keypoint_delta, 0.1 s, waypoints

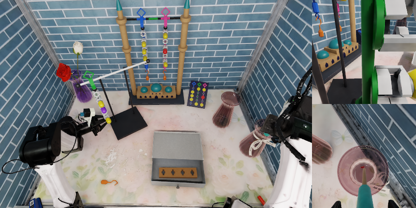R 435 555 344, 35 77 54, 84 0 -54, 49. L -276 703 507, 88 0 48, 47 1 -88, 20. Camera 847, -2 76 65, 100 3 0

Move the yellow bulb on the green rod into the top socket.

R481478467497501501504500496 L500501499496499510504499494
